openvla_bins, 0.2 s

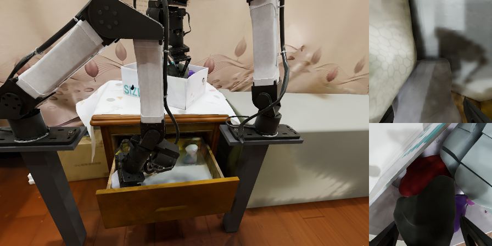R -28 -205 671, 3 75 66, -42 -59 69, 79. L -205 190 570, -51 71 49, 39 70 -60, 81. Camera 523, 6 -87 -49

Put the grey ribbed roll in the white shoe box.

128 128 128 129 127 129 244 127 128 128 128 128 128 196
